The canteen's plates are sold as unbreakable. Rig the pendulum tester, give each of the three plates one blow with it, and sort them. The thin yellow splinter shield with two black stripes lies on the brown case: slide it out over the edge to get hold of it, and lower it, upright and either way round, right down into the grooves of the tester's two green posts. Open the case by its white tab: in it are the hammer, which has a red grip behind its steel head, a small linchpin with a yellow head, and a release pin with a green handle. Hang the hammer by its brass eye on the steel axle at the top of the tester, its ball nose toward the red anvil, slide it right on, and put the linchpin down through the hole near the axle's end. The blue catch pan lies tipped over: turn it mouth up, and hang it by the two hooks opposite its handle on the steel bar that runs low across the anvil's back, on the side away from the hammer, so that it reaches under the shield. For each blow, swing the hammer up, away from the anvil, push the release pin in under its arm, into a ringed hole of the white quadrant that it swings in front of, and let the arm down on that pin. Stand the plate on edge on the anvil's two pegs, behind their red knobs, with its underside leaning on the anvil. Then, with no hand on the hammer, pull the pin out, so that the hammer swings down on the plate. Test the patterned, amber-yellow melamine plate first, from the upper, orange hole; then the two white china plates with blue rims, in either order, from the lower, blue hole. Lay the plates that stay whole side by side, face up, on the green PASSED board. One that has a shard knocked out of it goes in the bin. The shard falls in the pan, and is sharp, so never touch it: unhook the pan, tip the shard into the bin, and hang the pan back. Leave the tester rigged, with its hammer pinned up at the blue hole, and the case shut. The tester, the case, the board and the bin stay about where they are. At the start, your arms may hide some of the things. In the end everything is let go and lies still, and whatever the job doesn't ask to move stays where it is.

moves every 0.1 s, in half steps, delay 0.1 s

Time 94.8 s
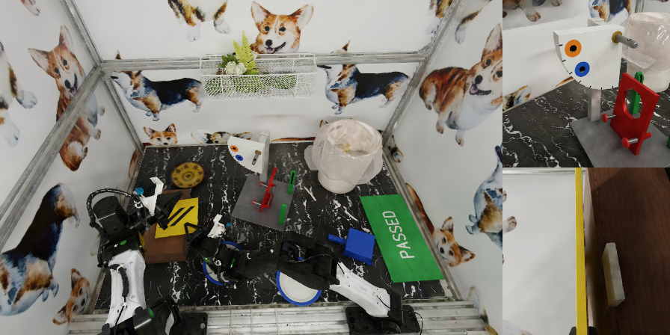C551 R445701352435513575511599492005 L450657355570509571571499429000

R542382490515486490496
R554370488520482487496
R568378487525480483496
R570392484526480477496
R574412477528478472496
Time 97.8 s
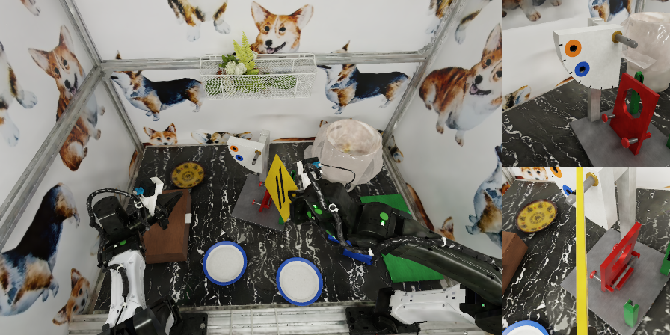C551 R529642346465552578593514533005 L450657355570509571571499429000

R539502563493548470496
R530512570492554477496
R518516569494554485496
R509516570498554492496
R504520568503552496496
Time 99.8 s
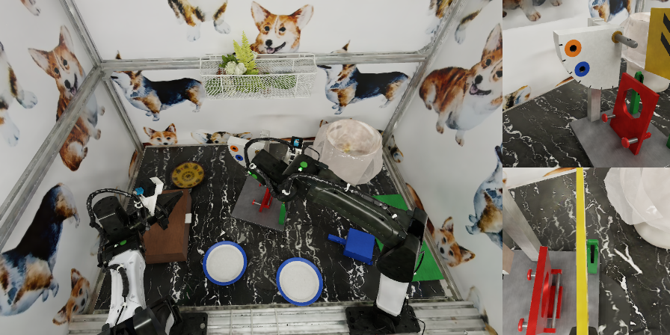C551 R530655369521565573596500472005 L450657355570509571571499429000

R502492521511508494496
R502494521511508494496
R502494521511508494496
R500494522511508494496
R500494522512508494496
R500494522512506494496
R500494522511506494496
R499494521511506494496
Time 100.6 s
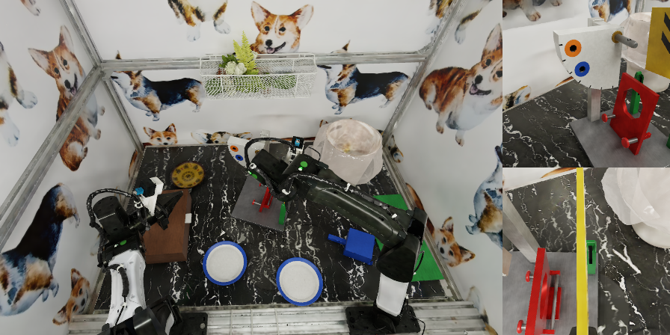C551 R530655369522565573596501471005 L450657355570509571571499429000

R499496521511506494496
R499496521511506494496
R500500522511508494496
R502504521512508494496
R503508523512508494496
R503514523512508494496
R503512523512510494496
R503508523515510494496
R505506522516510496496
R505510522515510494496
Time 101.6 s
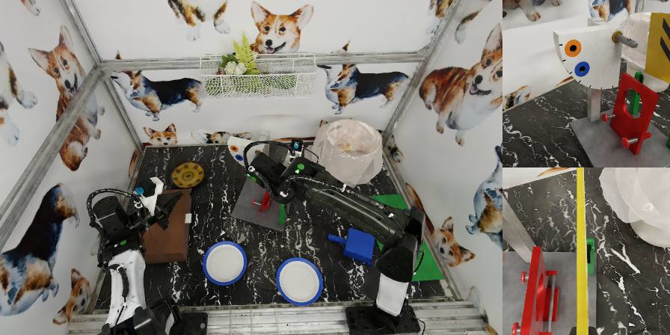C551 R531659370524564573595499470005 L450657355570509571571499429000

R504506521514510497496
R504500521516510496496
R505502522516510496496
R507504521516508496496
R506500520514508497496
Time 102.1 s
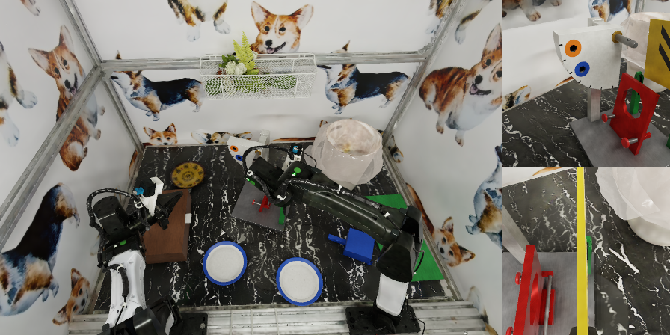C551 R531662370526563573595498468005 L450657355570509571571499429000

R506492520514508497496
R505488518512506498496
R504488516512506498496
R504488516512506496496
R506488515512506496496
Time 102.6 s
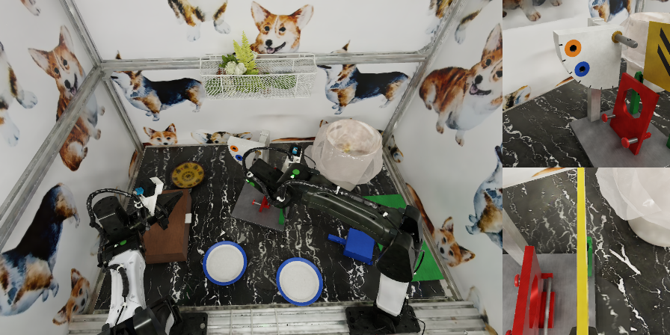C551 R531663371526563574595499468005 L450657355570509571571499429000

R506488515512506496496
R506488515512506496496
R506488515512506496496
R506488515512506496496
R505490513512506496496
R502492512508506498496
R500496509506504499496
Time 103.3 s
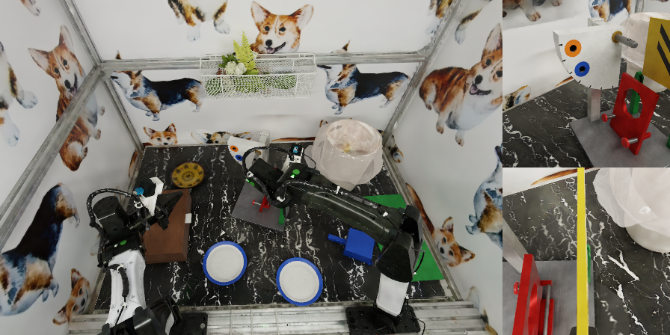C551 R532661372528560575594499466005 L450657355570509571571499429000

R499500507
R497500506
R497502506
R498502505
R498502505
R497502506
R498502505
R497502504
R497502504
R496502505
R497502504
R497502504
R497502504
R497502504
R496504505
R497502504
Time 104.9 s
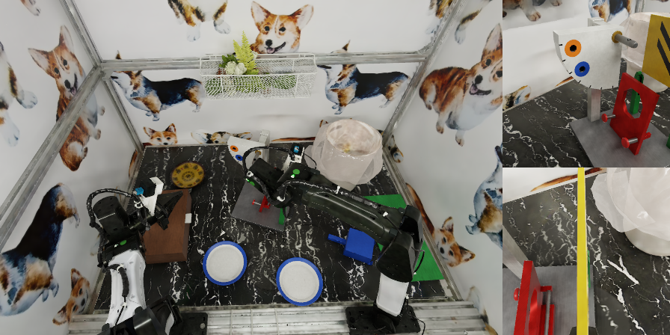C551 R532661372528558576594500465005 L450657355570509571571499429000

R496504505
R496504505
R496504505
R496504505
R496504505
R496504505
R496500502
hold
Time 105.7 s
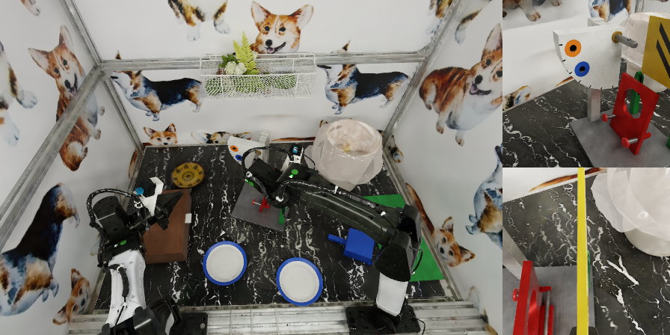C551 R532662372529558576594499465005 L450657355570509571571499429000

R498496501
R500496500
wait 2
R500500500
R500506500
R500510500
R502514499
R504520498
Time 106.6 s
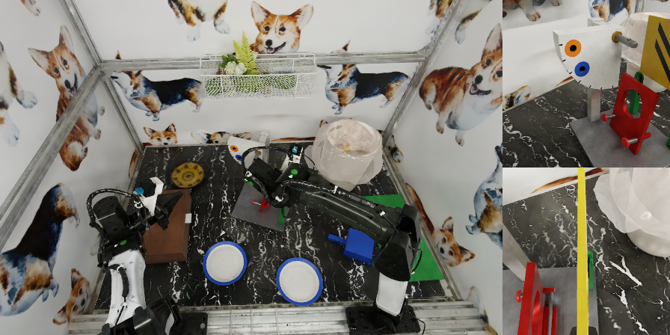C551 R531662373528558576594501465005 L450657355570509571571499429000

R504520498
R504520498
R504518498
R505516497
R505512497
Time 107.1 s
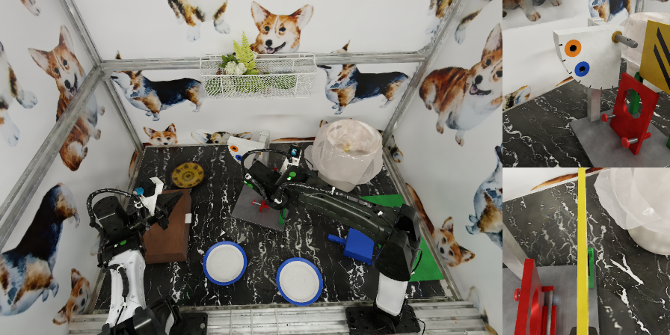C551 R531664373529558576594500465005 L450657355570509571571499429000

R505512497
R505512497
R505512497
R505512497
R505512497
R504512498
R502504499
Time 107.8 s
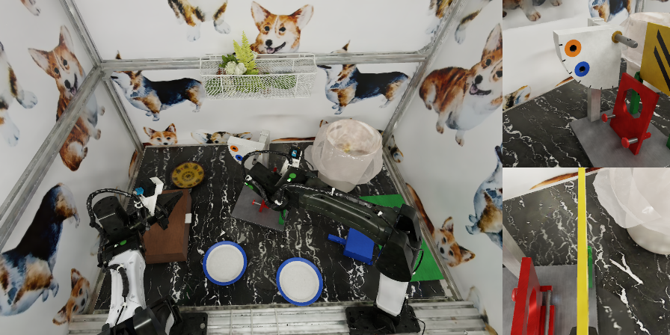C551 R531666373529558576594500465005 L450657355570509571571499429000

hold
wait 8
R501512497 L502508504496492500500
R501522497 L505516506494486501500
R502534499 L507530510489474501500
R501538497 L502538512487464500500
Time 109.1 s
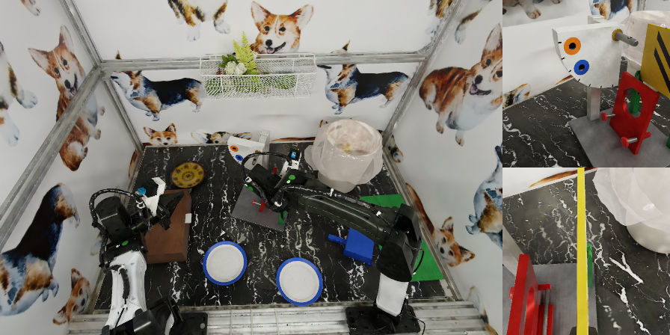C551 R531669373529558576594499465005 L452659355569511572573498431000

R499534498 L495540516485458501500
R500532500 L488538520485454501500
R500528500 L483536520487454500500
R500528500 L481538519487454500500
R500518500 L480536517487454500500
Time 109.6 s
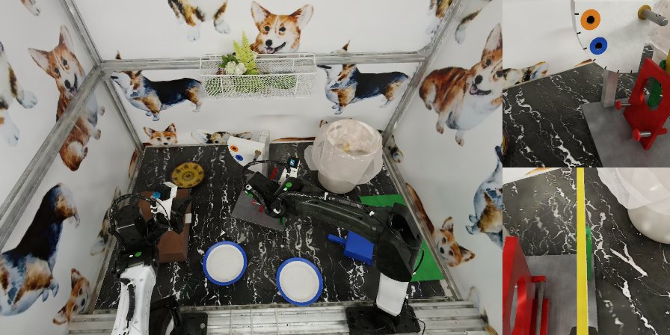C551 R531676373529558576594499465005 L456667356554518582584493447000

R502516499 L479532516489454501500
R500514500 L478530514489454501500
R500516500 L474530511491454500500
R500512500 L474530511491454500500
R500512500 L473530509491454500500
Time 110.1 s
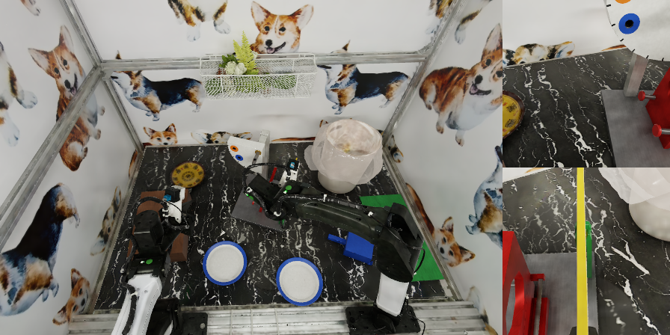C551 R531678373529558576594500465005 L457673357537526589593491464000

R500508500 L474526507492454502500
R500508500 L471524506494454501500
R500508500 L471524504494454501500
R500508500 L471524504496454500500
R500508500 L472526503496454502500
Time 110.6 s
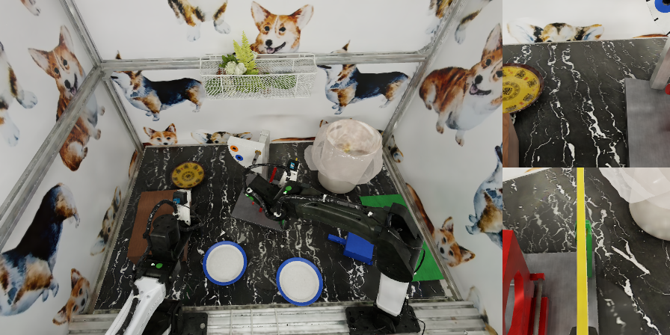C551 R531678373529558576594500465005 L458679357520532593598491482000

R500506500 L471526501496454502500
R500508500 L471524501498454501500
R500506500 L470518500501452502500
R500506500 L472516499504452503500
R500506500 L472516499505450502500
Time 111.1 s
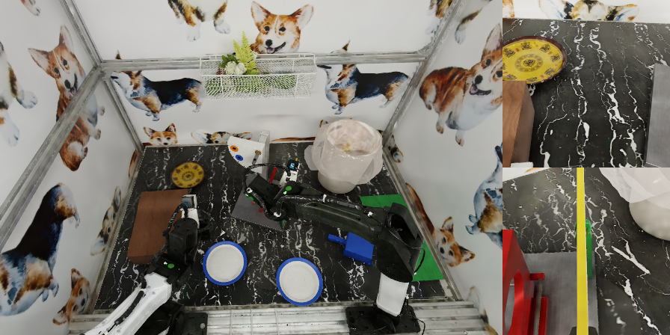C551 R531678373529558576594500465005 L459687356501539592600494501000

R500506500 L470514498510448502500
R500506500 L470514495512448501500
R500506500 L469512493514448502500
R500506500 L469512492514448502500
R500506500 L467510492517450502500
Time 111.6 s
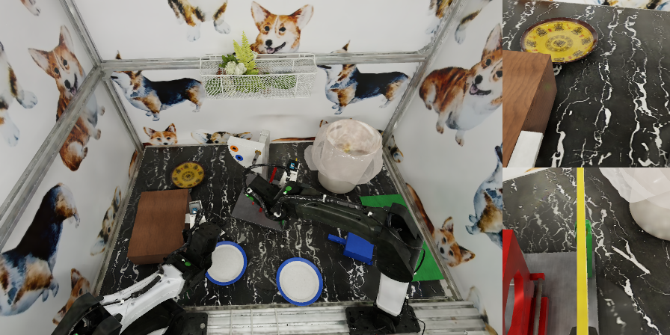C551 R531678373529558576594500465005 L459695355480540589597499523000

R500506500 L468506494519452501500
R500506500 L470502498523454501500
R500506500 L472502499523456501500
R500504500 L475500499523460501500
R500504500 L476500501525462501500
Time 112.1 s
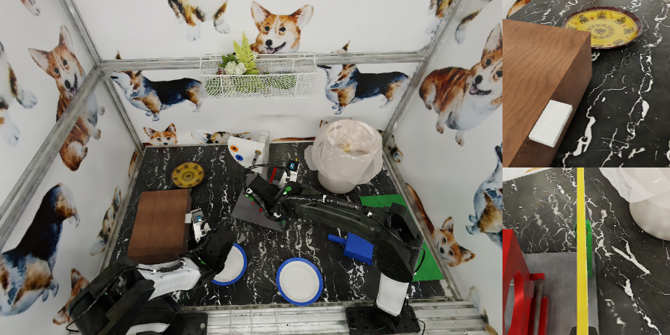C551 R531678373529558577594500465005 L456702353459536584591504542000

R500504500 L479490502523470501500
R500504500 L480492501522472502500
R500504500 L482490500522476502500
R500504500 L484496499518478504500
R500504500 L484494499515480503500
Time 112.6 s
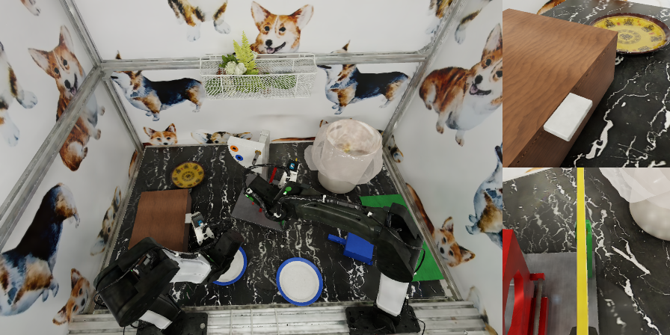C551 R531678373529558577594500465005 L453706353449531580585502553000

R500504500 L486492498515482503500
R500504500 L486494498516482505500
R500504500 L482500496512482510500
L482500496512484510500
L487490498513486507500
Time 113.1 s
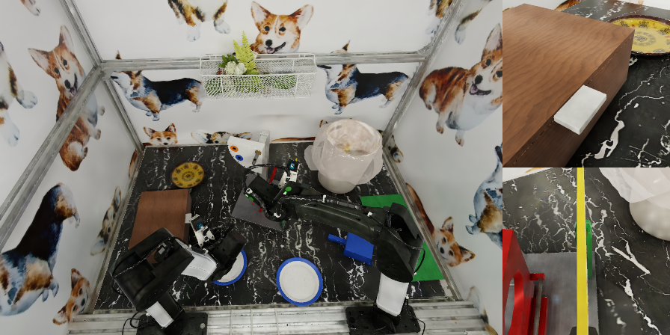C551 R531678373529558577594500465005 L452708352443528577581501559000

R500504500 L488486499510490506500
R500504500 L491482500510492506500
L490484498508492507500
L490486498506492508500
L490486498506492508500
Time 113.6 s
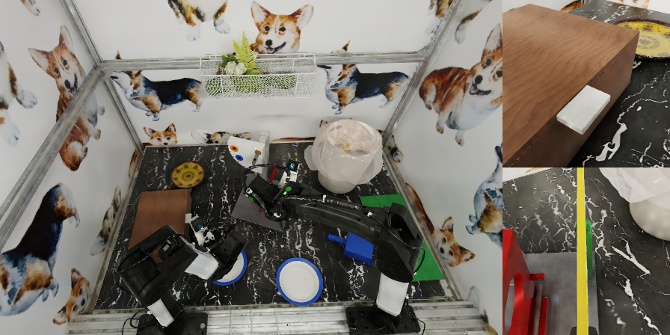C551 R531678373529558577594500465005 L452708353442527577580499560000

L490486498506494508500
L489488497505494509500
L489488497505494509500
L488488495503494510500
L488488495503494510500
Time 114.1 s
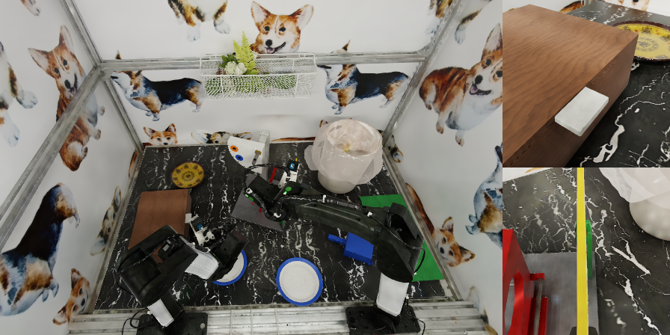C551 R531678373529558577594500465005 L452708353442526577580498560000

L488488495503494510500
L488488495505494509500
R500504500497500499526 L486496503505494509500
R500504500497500499526 L482504509505494509500
R500502500499498498519 L479512516502496508500
R493490495 L474516520502496508500
R489480492504496503500 L475510526505496504500
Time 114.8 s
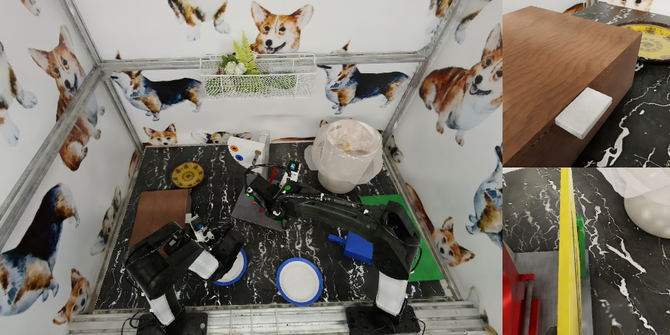C551 R533682374531559574593497463029 L450710354440524576579500562000

R486476494505496504500 L480510531
R486476494505494504500 L483504532
R486476494505494504500 L485500528
R481466481504494503500 L490498523
R477454469505496504500 L491500518
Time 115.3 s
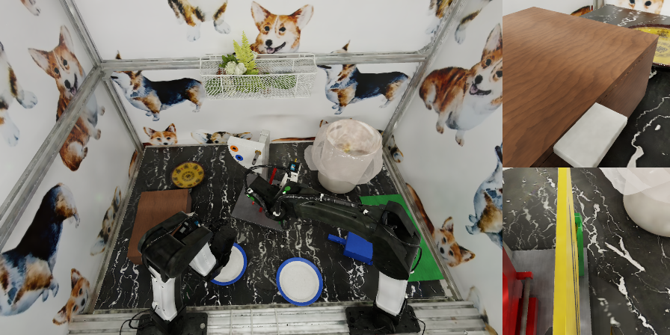C551 R533682373531559574593497463029 L446712359439522576578500563000

R474446459505496504500 L493502513
R469438458506496503500 L495502507
R470440459506494503500 L496502502
R477444465506496503500 L496502500
R486454473507496501500 L496504500
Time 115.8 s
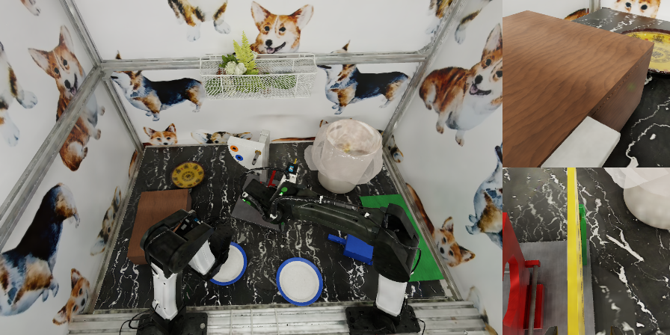C551 R531678368531560574593498463029 L446712361439522576578499562000

R485454476507496501500 L495504498
R484452477508496503500 L495504498
R481448476510496502500 L495504498
R479450477510496502500 L495504498
R481450476510496502500 L495504498
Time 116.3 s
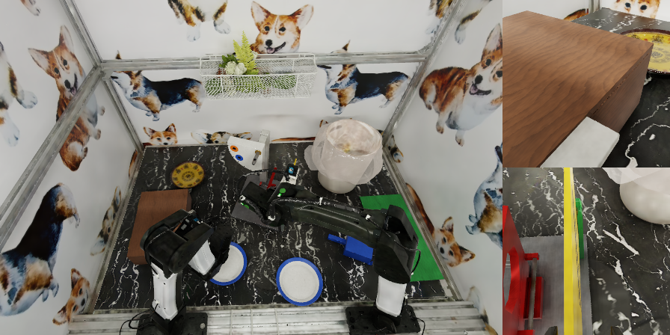C551 R530676365531561573593498462029 L446711361439522577578499562000

R484456481509496500500 L495504498
R488460486509494500500 L495504498
R488462490509494500500 L495504498
R488462490509494500500 L495504498
R488464490509494500500 L495504498
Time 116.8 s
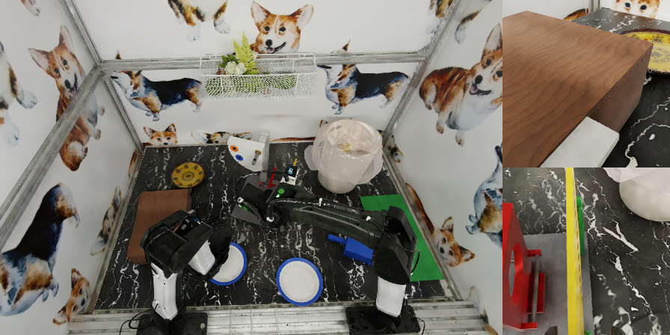C551 R529675364531561573593498462029 L446712361440522577578499562000

R488464490509494500500 L496504500
R486462491510494502500
R486462491510494502500
R486464491509494500500
R486464491509494500500
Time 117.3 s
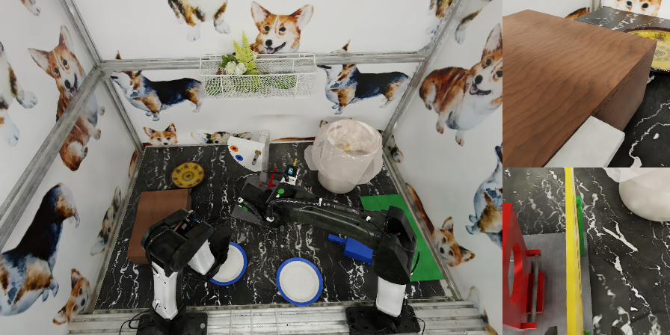C551 R529675364531561573593498462029 L445712361439522576578500562000

R486462491510494502500
R486462491510494502500
R486464491510494502500
R486464491510494502500
R486462491510494502500 L502486499
R486462491510494502500 L502470499
R486464491510494502500 L502456499
R486464491510494502500 L502444499504496500500
R486462491510494502500 L499440498505492502500
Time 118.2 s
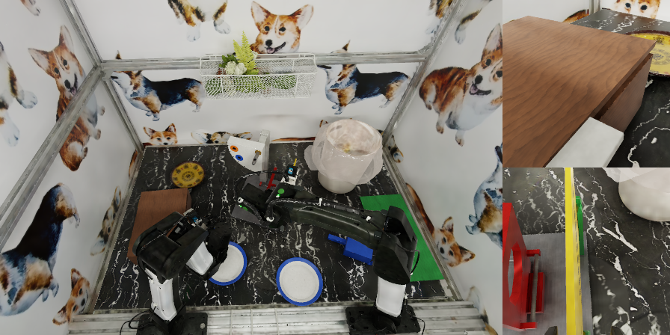C551 R529675364531561573593498462029 L445708361440523577579500562000

R486464491510494502500 L497436499505490504500
R486462491510494502500 L487416498508486507500
R486462491510494502500 L478398496511484508500
R486462491510494502500 L461392495512482510500
R486462491510494502500 L445394495510480511500
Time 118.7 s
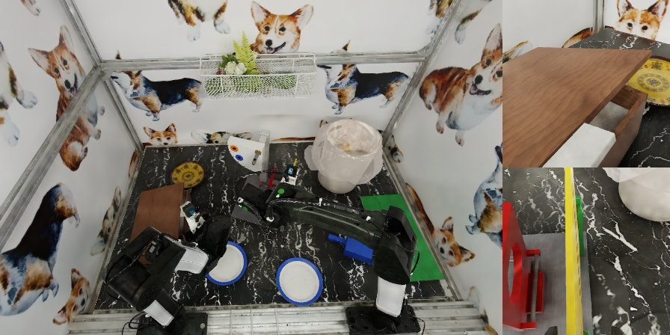C551 R529675364531561573593498462029 L443695361437519575576498565000

R486464491510494502500 L430402491508480512500
R490464494510496502500 L424408488506480512500
R495468498507498501500 L417418484506480512500
R500472500507498501500 L418428482506484512500
R500474500505498502500 L421432478506488511500
